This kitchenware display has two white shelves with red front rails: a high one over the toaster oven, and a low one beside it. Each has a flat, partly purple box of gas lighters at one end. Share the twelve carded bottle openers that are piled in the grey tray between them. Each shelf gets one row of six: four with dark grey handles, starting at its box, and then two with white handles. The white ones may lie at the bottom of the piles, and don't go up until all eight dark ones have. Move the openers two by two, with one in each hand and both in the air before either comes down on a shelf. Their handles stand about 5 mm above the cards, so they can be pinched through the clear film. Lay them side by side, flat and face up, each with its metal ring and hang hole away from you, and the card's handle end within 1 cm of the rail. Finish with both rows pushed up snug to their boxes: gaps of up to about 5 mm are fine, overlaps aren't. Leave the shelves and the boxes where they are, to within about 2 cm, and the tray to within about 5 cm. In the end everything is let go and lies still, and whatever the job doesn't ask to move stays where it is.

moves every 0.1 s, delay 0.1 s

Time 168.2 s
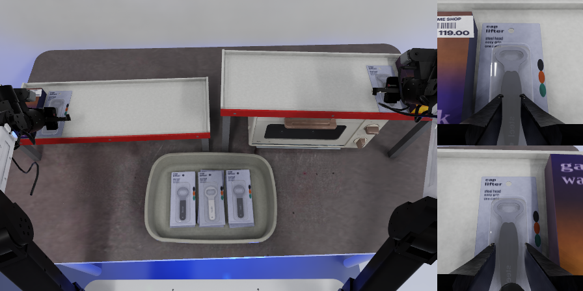C561 R609653379500575567600501499028 L380683377498575566600500504018

L500501500500500500484
L501501498500500500484
L500501496
L501501494
L500500494
L500500496
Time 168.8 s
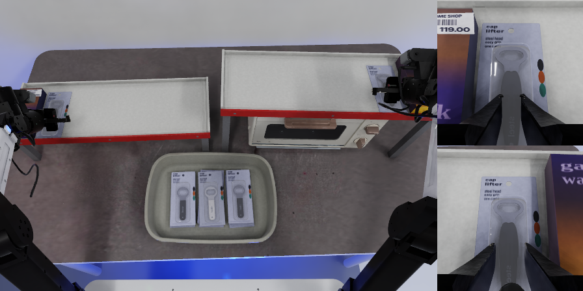C561 R609653379500575567600501499028 L380683375497575566600500504018

L500500498
L501500499500500500514
L501500499500500500512
L501497499500500500509
L501494500
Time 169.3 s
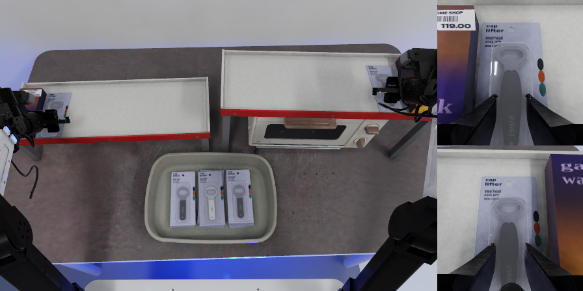C561 R609653379500575567600501499028 L380683375497575566600500504028

L500494500
L500495501
L500496501
L500496501
L500497502
L500497502
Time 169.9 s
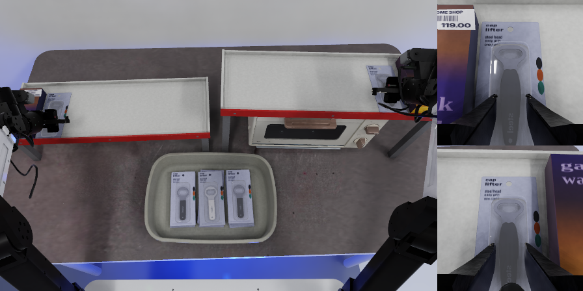C561 R609653379500575567600501499028 L380682375497576565600500504028

L500497501
L500498501
hold
hold
hold
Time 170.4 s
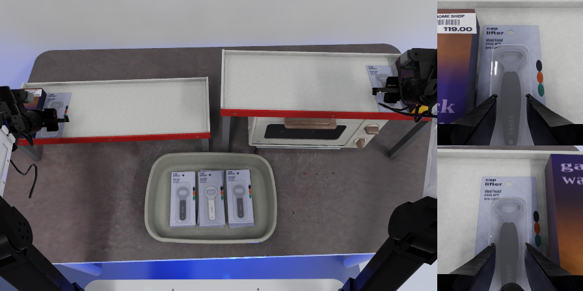C561 R609653379500575567600501499028 L380681375497575566600500504028

hold
R500494499 L500494500
R500488499 L500488499
R500486492 L501486492
R500488484 L501487484
R491493479 L509494483
R481496479 L519501484
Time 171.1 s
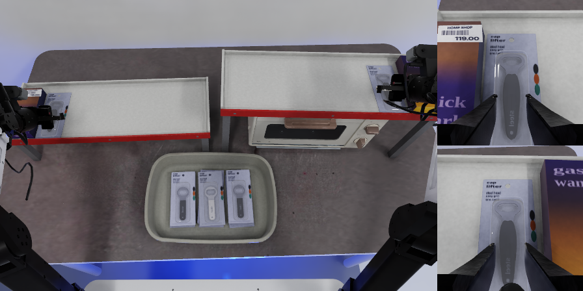C561 R608648373500575566600501498028 L382674370496575566600501505028

R475499481501499500509 L525505486499501499508
R476499482501500500509 L525503487500500499508
R475498479501500499505 L525501486500499499505
R473499477 L527501485
R472499476 L529501485
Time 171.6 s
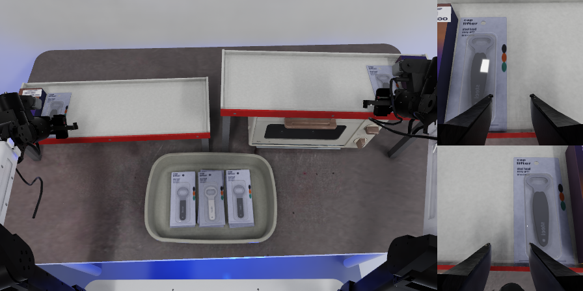C561 R596648364500575566600501500036 L394675364498575566600500503036

R482499485 L519502490
R481503486 L519502489
R476508484 L522503486
R469509480 L528502484
R480504487 L520501490
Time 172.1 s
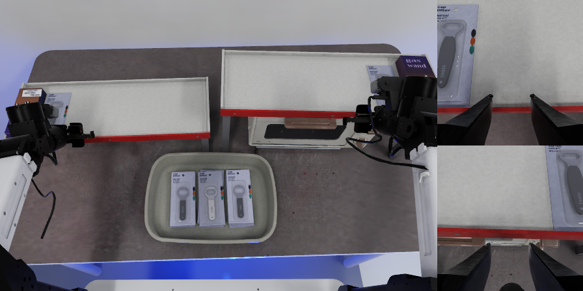C561 R583651354499575566600501500036 L407674358498575566600500502036

R482509490 L518503489
R478515490 L522505486
R471519487501500500500 L528506483
R481511492 L520504489
R483512493 L518506490
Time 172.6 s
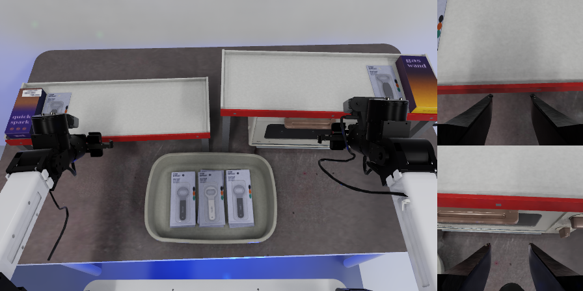C561 R572658348499576566600501501036 L417675353498575566600500502036

R479516492 L521509487
R472521490501500500500 L527510484
R482513494 L518507489
R483513494 L516508490
R479516492 L520511488
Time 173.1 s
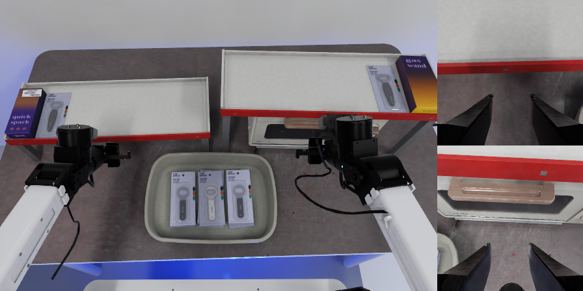C561 R562666344499575566600500501036 L426679347497575566600501503036

R472521490501500500500 L526513485
R482513494 L517510490
R483512494 L515509490
R479516493 L519511488
R473521490501500500500 L525514485
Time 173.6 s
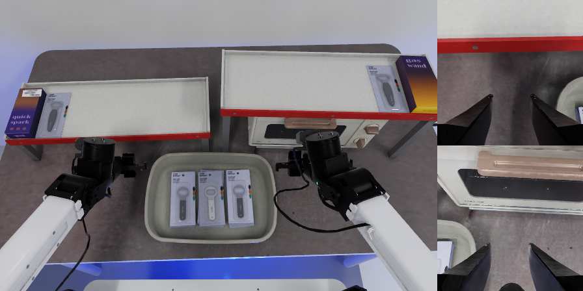C561 R550675339498576565600500503036 L438684342498575566600501502036

R483514494 L516510490
R483513494 L515509490
R479517493 L519511488
R473522490 L525514485
R483514494 L516510490
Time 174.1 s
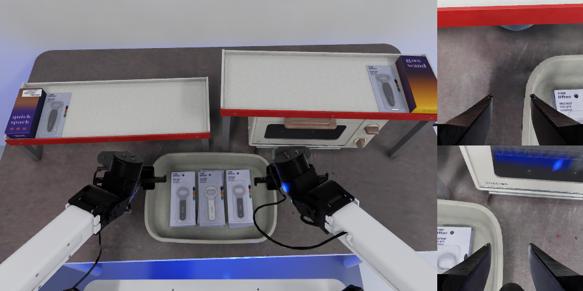C561 R538685334497576565600499505036 L450689336498575566600501502036

R483513494 L515510490
R479516493502501500500 L518512488500498500500
R473522489 L524514485
R483514494 L515510490
R484513494502502500500 L514510490
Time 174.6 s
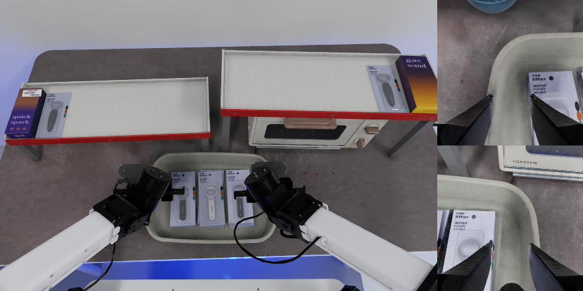C561 R528693330497576565600499506036 L459693331499575566600501501036

R483514494502502500500 L515510490500497501500
R481516492 L516511489
R486512495 L512508491
R489509497 L509505494
R492507498 L507504495
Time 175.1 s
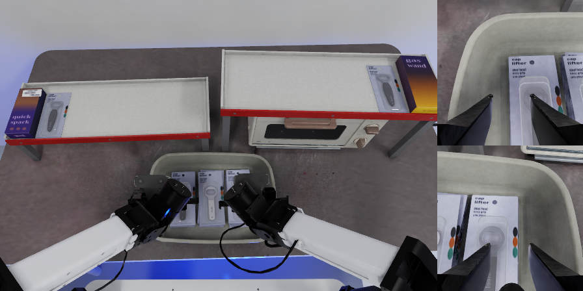C561 R520700327497576565600499505036 L467698327498576565600501502036

R493505498 L505504496
R494503499 L504503496
R495502500 L502503497
R496501500 L502502498
R496501500 L502502498
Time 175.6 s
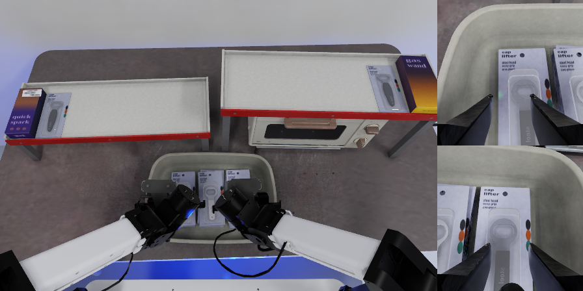C561 R516703325497576565600499505036 L470699325498576565600501502036

R496502500 L503502497
R498500501 L501501498
hold
R501497502 L497500500
R502498502 L496500500
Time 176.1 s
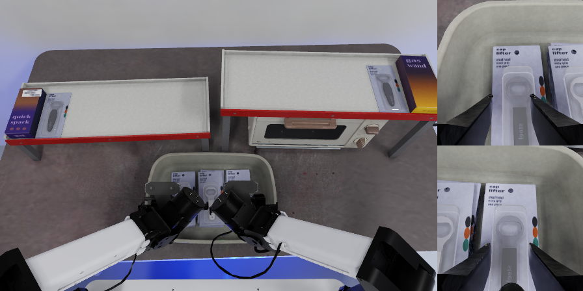C561 R515704325497576565600500505036 L471700324498576565600501503036

R502498501 L496500500
R501499501 L497501500
L498501500
hold
hold
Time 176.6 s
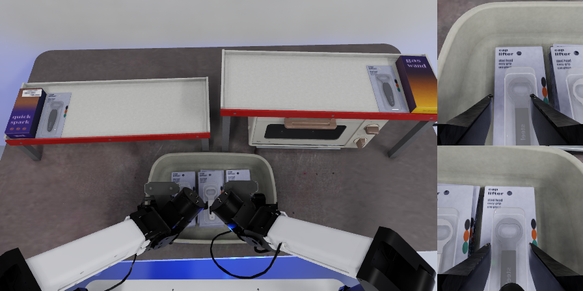C561 R515704325498575566600499504036 L471700324496575566600502504036

R500510499
R500520499
R500521499
R500516500
R499510500
R500508500
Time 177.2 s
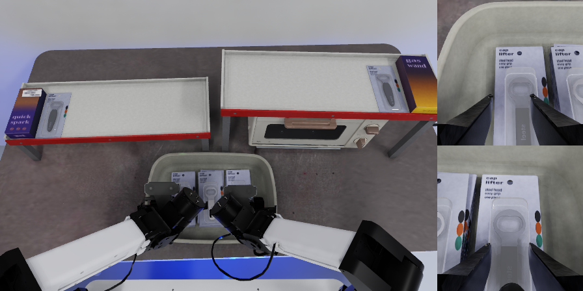C561 R515710325498575566600499504036 L471700324496575566600502504036

R500504500500500500465
R501503499500500499465
R502503499499500499478
R501502498499499499484
R504492498499499499484
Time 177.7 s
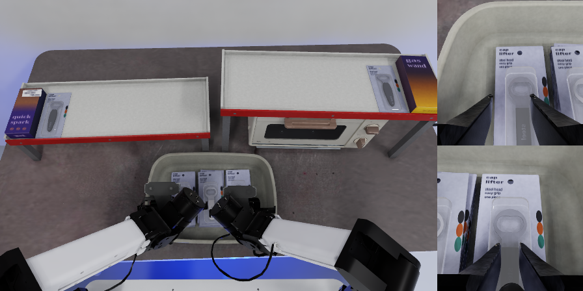C561 R515710325498574567600499504018 L471700324496575566600502504036

R506481499499499499484
R511471501
R514468502
R516469501
R512478500
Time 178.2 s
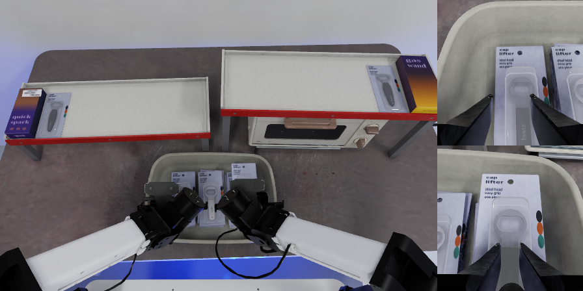C561 R521696327498574568600500503018 L471700324496575566600502504036

R510482500
R510484500
R509484500
R505490500
R503493500 L503503500
